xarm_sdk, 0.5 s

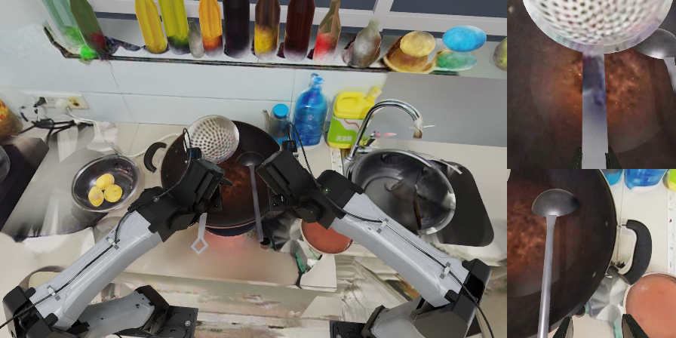R 275 -29 272, 61 11 -78, 18 -98 0, 39. L 273 165 236, 67 -2 -75, 12 -98 14, 16. Camera -107 22 905, 57 4 -82, 8 -100 1
right.set_servo_cartesian([274.8, -28.6, 272.4, -179.9, -38.3, 10.5])
right.set_gripper_position(360)
left.set_servo_cartesian([272.7, 165.2, 236.3, 169.3, -40.6, 14.0])
left.set_gripper_position(152)

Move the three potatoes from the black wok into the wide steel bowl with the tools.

right.set_servo_cartesian([274.9, -28.5, 272.5, -179.9, -38.4, 10.5])
right.set_gripper_position(373)
left.set_servo_cartesian([274.1, 182.7, 199.2, 181.1, -41.0, 3.9])
left.set_gripper_position(0)
